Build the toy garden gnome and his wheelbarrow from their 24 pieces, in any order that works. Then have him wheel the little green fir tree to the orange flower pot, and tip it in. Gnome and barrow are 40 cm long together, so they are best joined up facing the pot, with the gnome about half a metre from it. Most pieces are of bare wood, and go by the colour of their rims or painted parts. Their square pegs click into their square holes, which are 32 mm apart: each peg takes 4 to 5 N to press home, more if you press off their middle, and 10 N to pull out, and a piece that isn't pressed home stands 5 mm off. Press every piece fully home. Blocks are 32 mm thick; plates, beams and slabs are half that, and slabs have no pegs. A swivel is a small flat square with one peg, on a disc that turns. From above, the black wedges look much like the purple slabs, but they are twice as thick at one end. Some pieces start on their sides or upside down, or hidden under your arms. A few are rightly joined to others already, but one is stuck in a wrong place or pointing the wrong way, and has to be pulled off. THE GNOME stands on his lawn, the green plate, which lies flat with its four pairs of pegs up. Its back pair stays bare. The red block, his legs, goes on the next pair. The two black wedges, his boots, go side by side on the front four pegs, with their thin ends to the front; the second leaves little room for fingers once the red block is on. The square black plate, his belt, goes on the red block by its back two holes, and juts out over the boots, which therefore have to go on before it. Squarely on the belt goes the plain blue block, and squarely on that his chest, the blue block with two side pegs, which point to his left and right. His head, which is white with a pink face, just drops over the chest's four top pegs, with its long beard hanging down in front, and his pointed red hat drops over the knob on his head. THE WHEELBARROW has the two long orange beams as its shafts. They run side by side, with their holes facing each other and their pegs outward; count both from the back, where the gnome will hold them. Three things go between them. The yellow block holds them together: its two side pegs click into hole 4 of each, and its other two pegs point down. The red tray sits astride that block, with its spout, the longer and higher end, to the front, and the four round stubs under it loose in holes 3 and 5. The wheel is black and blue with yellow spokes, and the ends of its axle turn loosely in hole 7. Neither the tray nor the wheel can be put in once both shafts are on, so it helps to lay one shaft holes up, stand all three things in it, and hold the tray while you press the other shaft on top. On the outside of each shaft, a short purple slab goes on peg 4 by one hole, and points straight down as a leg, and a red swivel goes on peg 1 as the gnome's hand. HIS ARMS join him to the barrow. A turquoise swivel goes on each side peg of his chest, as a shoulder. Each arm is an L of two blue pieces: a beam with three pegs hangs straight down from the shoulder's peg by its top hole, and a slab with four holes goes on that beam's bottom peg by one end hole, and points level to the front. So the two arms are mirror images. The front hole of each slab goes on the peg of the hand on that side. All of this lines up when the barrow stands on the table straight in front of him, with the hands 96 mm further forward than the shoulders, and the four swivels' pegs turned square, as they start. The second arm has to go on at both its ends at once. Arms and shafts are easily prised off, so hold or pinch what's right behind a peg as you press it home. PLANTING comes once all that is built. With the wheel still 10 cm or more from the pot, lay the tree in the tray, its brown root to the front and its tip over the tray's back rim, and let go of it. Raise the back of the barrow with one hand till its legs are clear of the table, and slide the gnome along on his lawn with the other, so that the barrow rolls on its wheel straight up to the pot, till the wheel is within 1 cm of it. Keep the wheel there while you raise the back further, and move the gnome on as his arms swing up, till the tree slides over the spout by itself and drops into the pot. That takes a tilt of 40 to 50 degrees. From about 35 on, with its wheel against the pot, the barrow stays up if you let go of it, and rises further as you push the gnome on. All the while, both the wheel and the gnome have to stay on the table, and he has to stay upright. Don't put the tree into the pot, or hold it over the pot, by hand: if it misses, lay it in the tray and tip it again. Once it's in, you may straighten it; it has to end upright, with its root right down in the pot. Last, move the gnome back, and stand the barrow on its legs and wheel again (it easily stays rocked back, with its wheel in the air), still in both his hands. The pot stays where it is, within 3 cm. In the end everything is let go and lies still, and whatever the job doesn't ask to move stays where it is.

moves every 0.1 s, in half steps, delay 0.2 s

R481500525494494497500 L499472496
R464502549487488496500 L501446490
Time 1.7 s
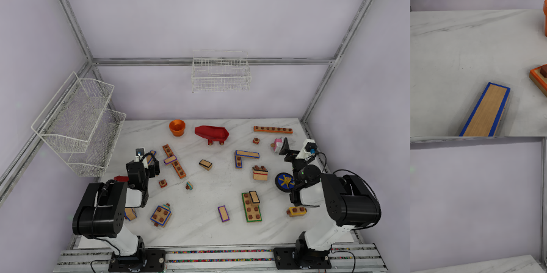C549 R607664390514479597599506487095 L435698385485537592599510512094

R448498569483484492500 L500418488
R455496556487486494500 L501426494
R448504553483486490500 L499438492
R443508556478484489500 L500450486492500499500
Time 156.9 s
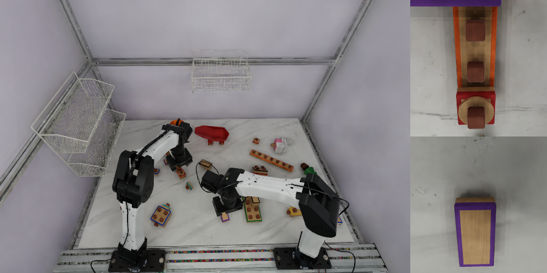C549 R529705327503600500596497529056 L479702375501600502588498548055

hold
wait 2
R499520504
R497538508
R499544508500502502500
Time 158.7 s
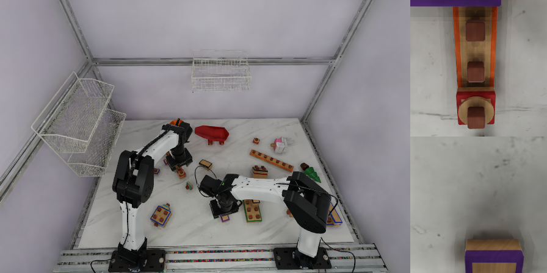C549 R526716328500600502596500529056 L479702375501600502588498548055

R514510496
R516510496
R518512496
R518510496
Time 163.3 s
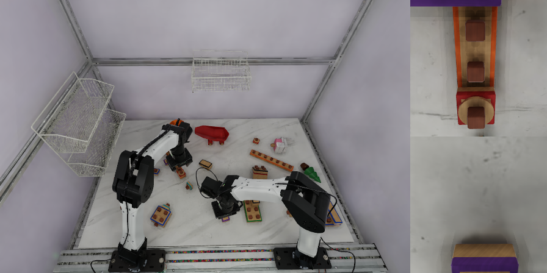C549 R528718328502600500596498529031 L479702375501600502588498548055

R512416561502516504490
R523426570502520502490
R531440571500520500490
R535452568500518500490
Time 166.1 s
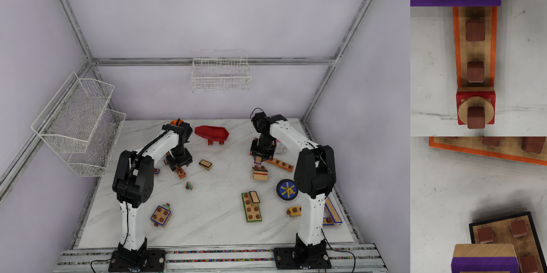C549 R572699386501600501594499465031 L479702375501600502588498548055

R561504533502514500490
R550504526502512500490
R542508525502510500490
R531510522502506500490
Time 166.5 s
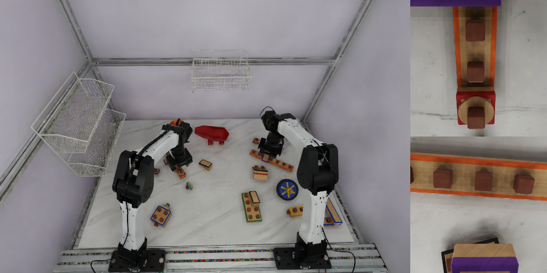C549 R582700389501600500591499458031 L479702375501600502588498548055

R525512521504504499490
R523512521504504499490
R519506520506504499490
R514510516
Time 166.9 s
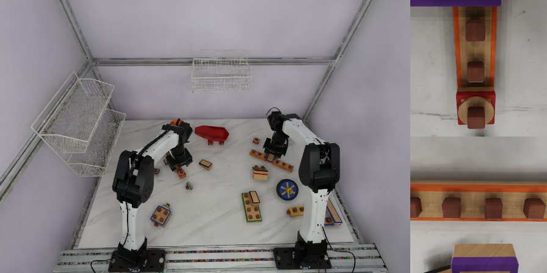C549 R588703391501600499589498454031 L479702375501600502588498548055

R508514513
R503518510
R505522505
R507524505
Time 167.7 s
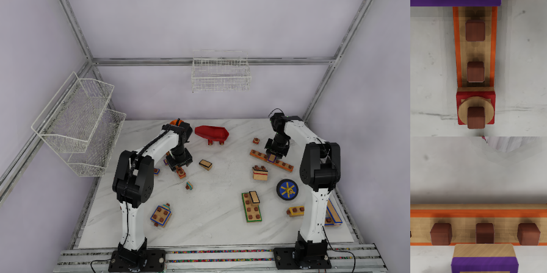C549 R591706393501600501588499452031 L479702375501600502588498548055

R502506504
R502506502
R502506502
R502506502
R502506502
R500506502
R500506502
R502506502
R502506502
R502506502
R500506502
R502506502
R502506502
R502506502
R502506502
R500506502
R502504502
hold
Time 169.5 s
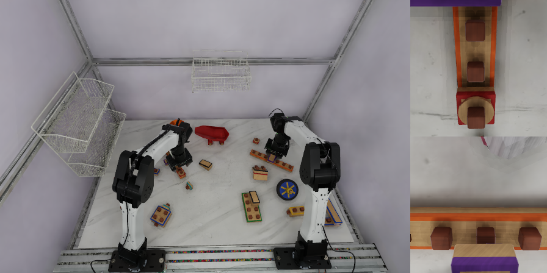C549 R591707393501600501588499453031 L479702375501600502588498548055

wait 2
R502506500
R502512500
R502518498500502500490
R502520498
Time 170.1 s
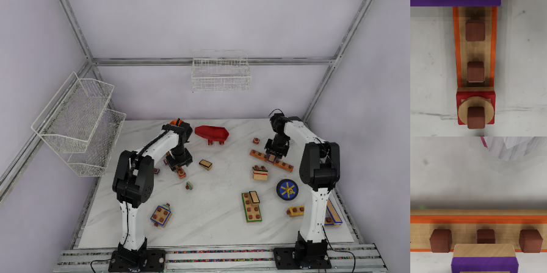C549 R591708393501600501588499452031 L479702375501600502588498548055

R500516500
R500510502
R501504504
hold
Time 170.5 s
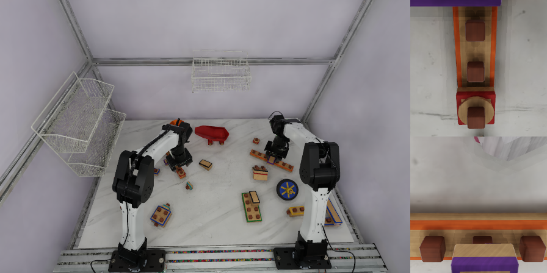C549 R591710393501600500588499452031 L479702375501600502588498548055

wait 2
R500506500
R500510500
R500508498
R500506498
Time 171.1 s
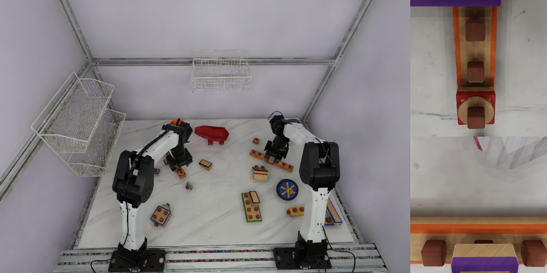C549 R591711393501600501588499452031 L479702375501600502588498548055

hold
hold
R500506498
R499510496498502500490
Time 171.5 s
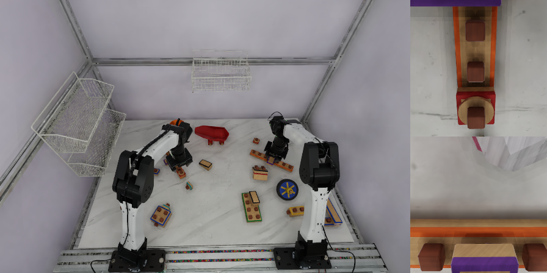C549 R591712393501600501588499452031 L479702375501600502588498548055

R499510496496502501490
R499508496
R499504496
R498502496
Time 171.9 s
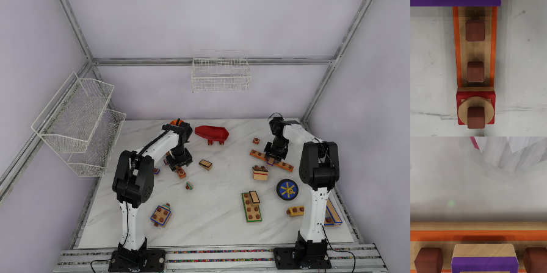C549 R591713393501600500588499452031 L479702375501600502588498548055

R498502496
R499502496
R499502496
R499502496
R499502496
R499502496
R498502496
R499502496
R499502496
R498502496
R499502496
R499502496
R498502496
R498502496
R499502496
R499502496
R499502496
R499502496
R498502496
R499502496
hold
R499514490494500501490
R498524486492500499490
R498530482490500499490
R498530482490500499490
R499532478490500499490
R499532476488500500490
R498538472486500500490
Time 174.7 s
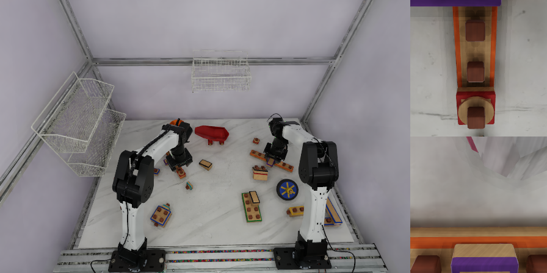C549 R591714393501600500588499452031 L479702375501600502588498548055

R498542468484500500490
R500546466484500500490
R499550464482500500490
R499548464482500500490
R499548464482500500490
R497548464482500500490
R499548464482500500490
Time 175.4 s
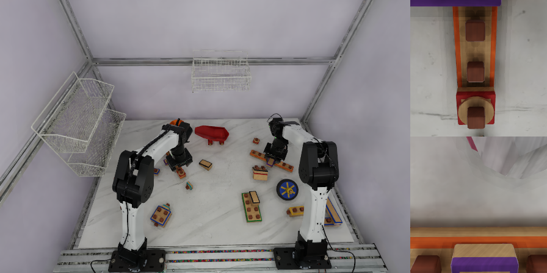C549 R591714393501600500588499452031 L479702375501600502588498548055

R499548464482500500490
R499548464482500500490
R499548464482500500490
R499548464482500500490
R500524482492500499490
R500500500500500500490
R500500498500500500514
R500502498498500500507
R500502498498500500506
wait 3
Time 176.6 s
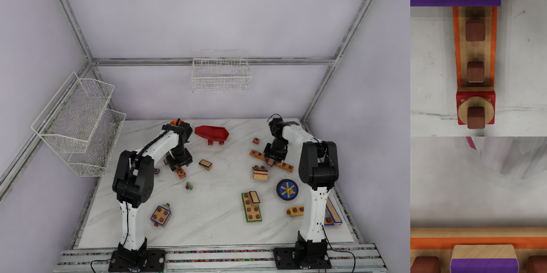C549 R591714392501600500588499452038 L479702375501600502588498548055

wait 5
R500484502
R500470502
R497446504504498499500
R491424507506498497500
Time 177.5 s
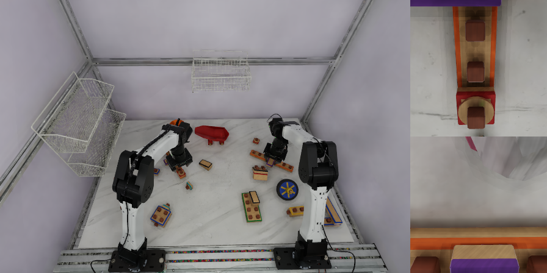C549 R591714392501600499588498452038 L479702375501600502588498548055

R487426522511496493500
R486434534517496490500
R479454555526494483500
R473470570531494478500
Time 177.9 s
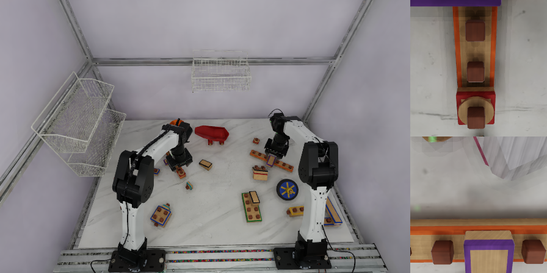C549 R591707396502600502588499452038 L479702375501600502588498548055

R477482557526496483500
R477484572532498482518
R476482582536500481518
R481478575534500484510
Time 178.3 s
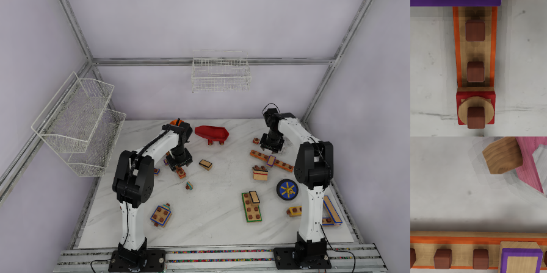C549 R587705402509599511589497455042 L479702375501600502588498548055

R470472579538500483500
R469468575538500485500
R472466576538502485500
R473470572537502487500
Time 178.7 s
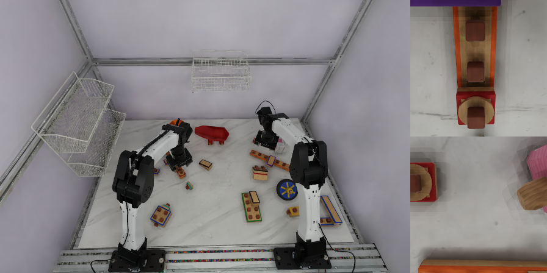C549 R584705411516596522590496456055 L479702375501600502588498548055

R478472563533502490500
R481474557529502490500
R482474551527502492500
R485472542524502495500
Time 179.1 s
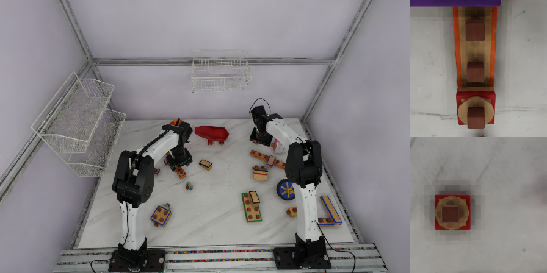C549 R580705418521592533590496456055 L479702375501600502588498548055

R488476536520502495500
R490482534518502496500
R490488534518502498500
R488490532518502498500
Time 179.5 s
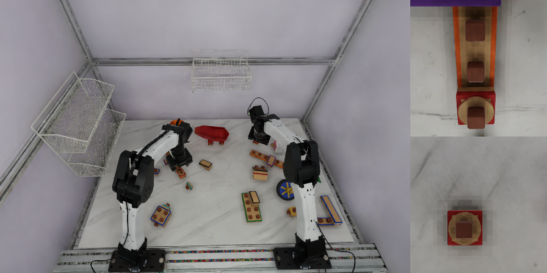C549 R580705422523590538589496455055 L479702375501600502588498548055

R488488530518500498500
R489486524514500496500
R490484519512500496500
R490486515510500497500
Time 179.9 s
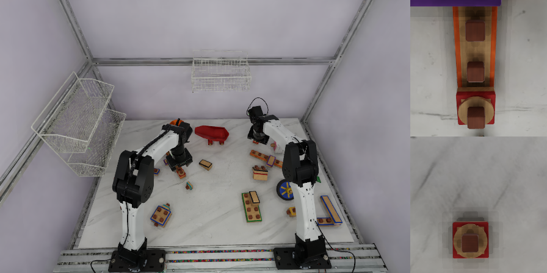C549 R579706424523589540589497455055 L479702375501600502588498548055

R490480515512500498500
R490476515512500498500
R490476515512500498500
R490476515512500498500
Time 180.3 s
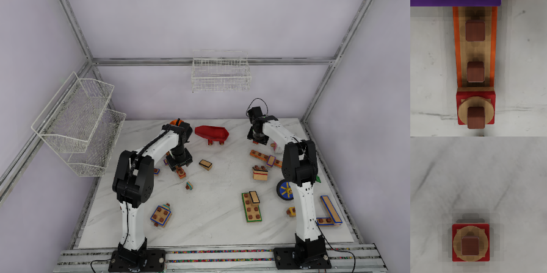C549 R579707424523589540589497455055 L479702375501600502588498548055

R490476515512500498500
R490476515512500498500
R490476515512500498500
R490476515512500498500
R490478513510500499500
R493480509508500499500
R499482506506500499500
R501484506
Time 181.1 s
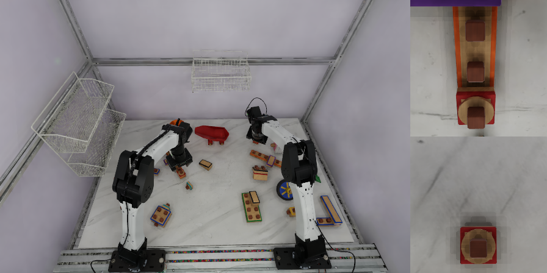C549 R578707425524587542589498455055 L479702375501600502588498548055

R502484504
R502484504
R502484504
R502484502
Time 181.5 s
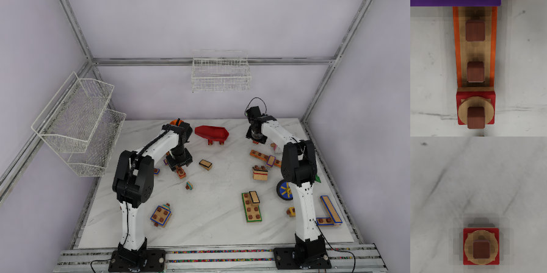C549 R578706426524587543589498455055 L479702375501600502588498548055

R502484502
R502484502
R502484502
R502484502
R500486502
R500486502
R507506511
R512522517
R515534520
R514546518
R514558512
R515560508
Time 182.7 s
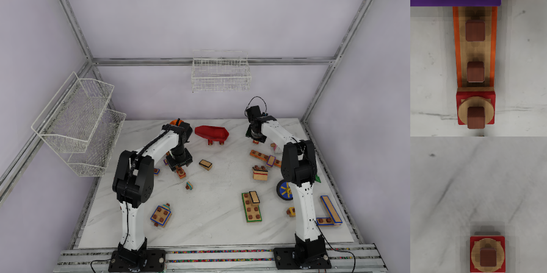C549 R578706428523585546589500455055 L479702375501600502588498548055

R513554506
R511544505
R510544503
R510544503494500499500
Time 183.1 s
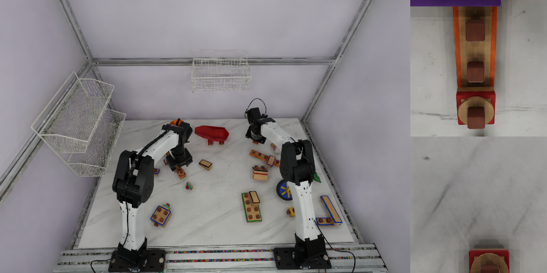C549 R579710430524585547589500454055 L479702375501600502588498548055

R510546503494500499500
R510548503494498499500
R510540503
R510532503
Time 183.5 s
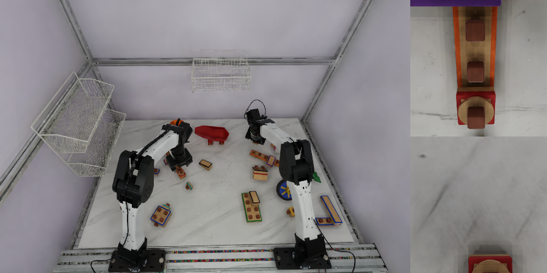C549 R579713431524585546589500454055 L479702375501600502588498548055

R510528501
R510530497494498499500
R510530497494498499500
R510530497494498499500
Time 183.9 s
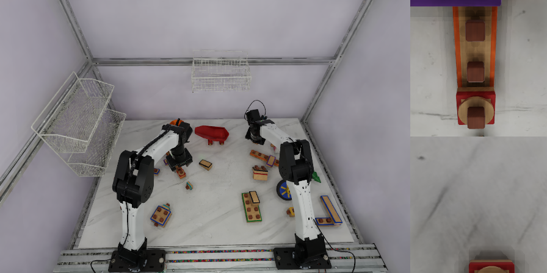C549 R579714431524585547589501454055 L479702375501600502588498548055

R510530497494498499500
R509530495494498499500
R509530495494498499500
R509532495492498499500
R511532493492498499500
R509532493492498499500
R509532493492498499500
R509532493492498499500
R509532493492498499500
R509532493492498499500
R507530493492498499500
R503522494494498499500
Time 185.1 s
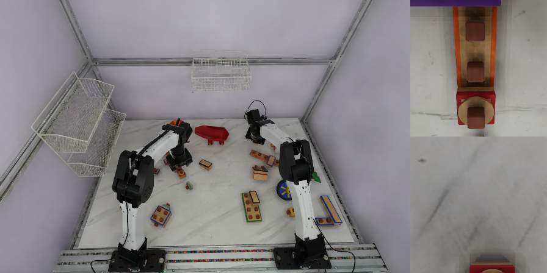C549 R579714432524585547589500454055 L479702375501600502588498548055

R499512496
R498502496
R498502498
R498502498
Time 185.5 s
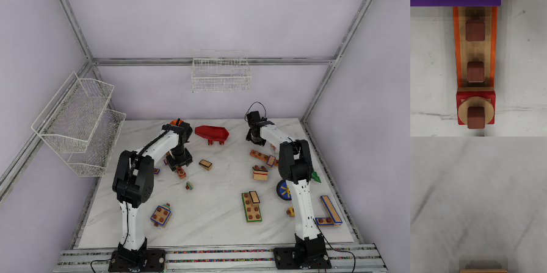C549 R580717431525586545589498454055 L479702375501600502588498548055

R498502498
R498502498
R498502498
R498502498
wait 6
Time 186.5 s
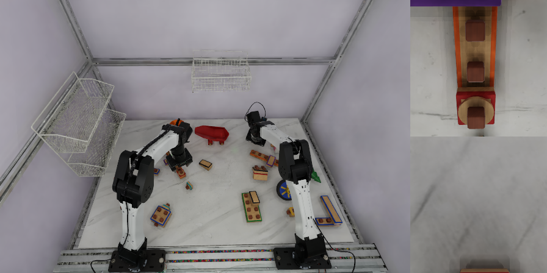C549 R580717431524586545589499455055 L479702375501600502588498548055

hold
R500498500500500500460
R500498500500500500460
R500498500500500500464
R500498500500500500471
R500498502500500500471
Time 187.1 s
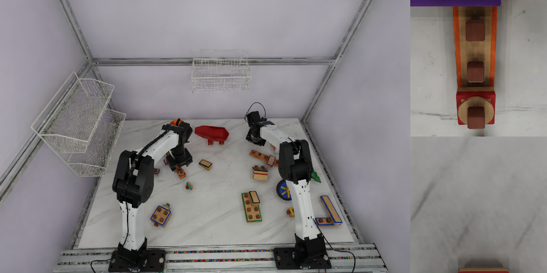C549 R580718431524586544589498455031 L479702375501600502588498548055

R500498500500500500471
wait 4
R500484500
R500470500
R500448498498494500490
R498426498498490500490
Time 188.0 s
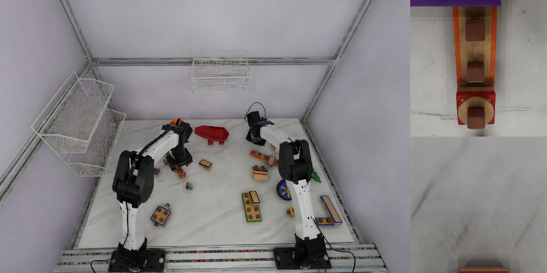C549 R580717430524587544589498455031 L479702375501600502588498548055

R497432492494476501490
R496440486492464499490
R493448479490454501490
R489444479492448501490
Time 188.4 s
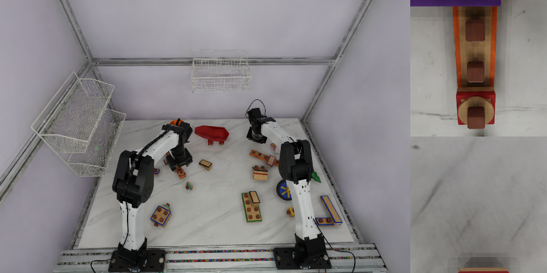C549 R580714430522589541592496461031 L479702375501600502588498548055

R485444478492444503490
R483448476494444503490
R483452474494442503490
R482454470495442505490
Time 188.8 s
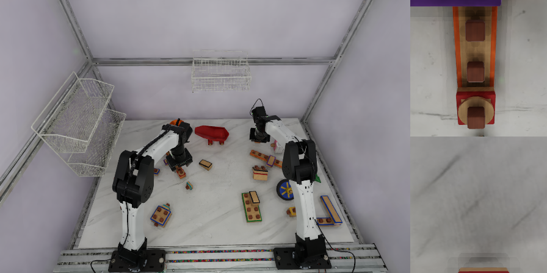C549 R580711427510592538599494487031 L479702375501600502588498548055

R482452472499440506490
R482448472501440506490
R480446472503440508490
R479444475505440507490
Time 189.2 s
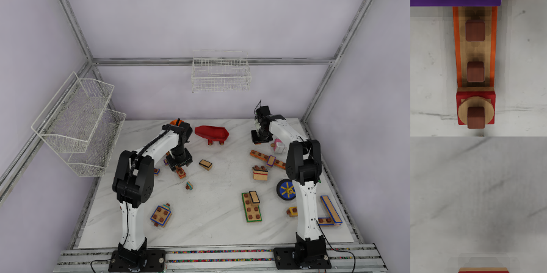C549 R579710423501594534599495511031 L479702375501600502588498548055

R476446471507440509490
R476446469507440509490
R476444467509440511490
R476442469512440513490
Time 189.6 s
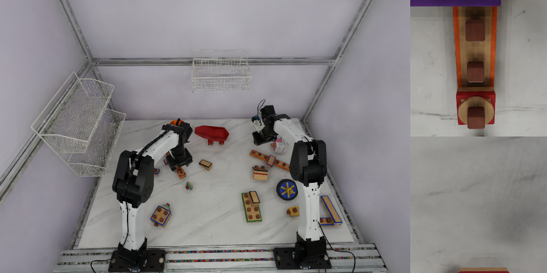C549 R577707419489594531593498537031 L479702375501600502588498548055

R475442465514440512490
R475440465514440514490
R473440465516440514490
R473440465518440516490
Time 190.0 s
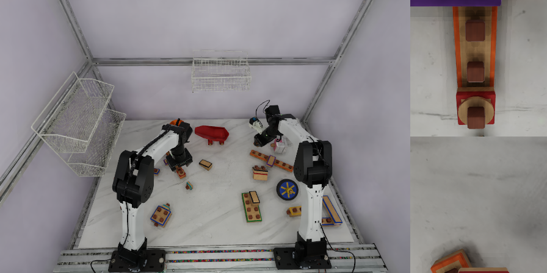C549 R575704415477593528579501561031 L479702375501600502588498548055

R473448465518446516490
R476456467518452514490
R479466475516464512490
R482476482511476511490
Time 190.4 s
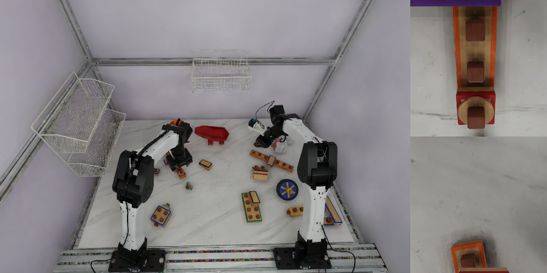C549 R573701411464590525559501581031 L479702375501600502588498548055

R483478492511484511490
R485480496511488509490
R488482498511492509490
R490480499511494509490
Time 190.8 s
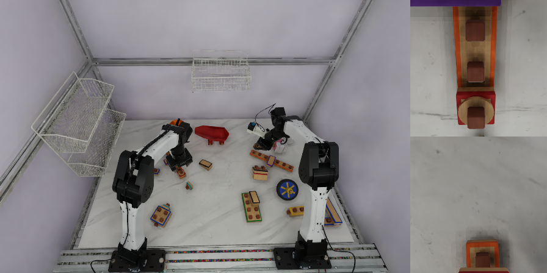C549 R572702409460589522552501586031 L479702375501600502588498548055

R490474499511496509490
R490468503511496507490
R490464501509496507490
R488462502509498507490
